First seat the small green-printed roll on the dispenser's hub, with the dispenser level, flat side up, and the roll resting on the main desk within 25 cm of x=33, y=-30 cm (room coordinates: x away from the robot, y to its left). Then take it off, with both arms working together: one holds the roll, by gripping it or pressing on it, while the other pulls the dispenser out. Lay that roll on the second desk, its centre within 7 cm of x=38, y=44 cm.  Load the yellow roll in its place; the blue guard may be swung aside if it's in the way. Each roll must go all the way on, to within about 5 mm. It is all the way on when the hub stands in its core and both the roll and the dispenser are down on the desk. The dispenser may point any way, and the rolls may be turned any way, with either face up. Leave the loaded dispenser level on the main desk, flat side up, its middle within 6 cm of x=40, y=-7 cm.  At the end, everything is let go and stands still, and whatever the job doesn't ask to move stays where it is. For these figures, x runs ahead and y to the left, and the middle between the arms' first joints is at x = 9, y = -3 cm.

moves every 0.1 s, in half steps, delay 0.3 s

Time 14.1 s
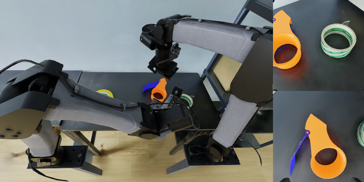C551 R534599355520595522573500432069 L539615315546555570584499446092

R501492492 L527486500511500495500
R500492493 L529490499512500496500
R500492493 L528492497510500497500
R500492493 L528492497510500497500
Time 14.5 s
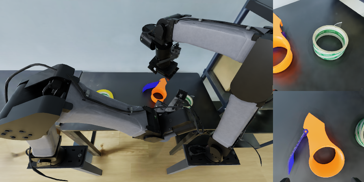C551 R535599354520596522573500432069 L543615314548552570583498445092

R500492493 L528492497509500496500
R500492493 L522490499509498496500
R501492494 L517488500509498496500
R501496494 L513486501509498499500
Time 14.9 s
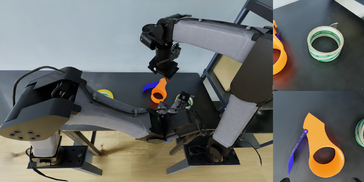C551 R535599354520596521573500432069 L546617313549551570583498444092

R500498497 L511486502509498499500
L511486502509498499500
L508488501509498499500
L508490501509498499500
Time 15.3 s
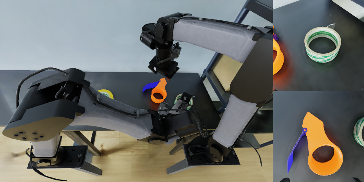C551 R535598354520596521573499432069 L547617313550551570582498443092

L508490501506496498500
L508490501507496500500
L508492501507496500500
L507492503507496500500
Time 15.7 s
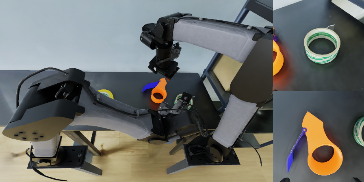C551 R535598353520596521573499432069 L547616313550550571582498443092

L506494501507498500500
L506494501507498500500
L506494501507498500500
L506494501507498500500
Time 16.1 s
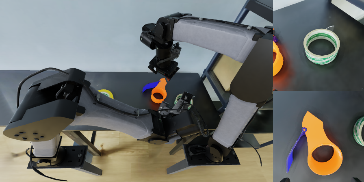C551 R535598353520596520573499432069 L548616313550550571582498443092

L506494501507498500500
L504494499506498501500
L503496500
L504496502
L504496502
L504496502
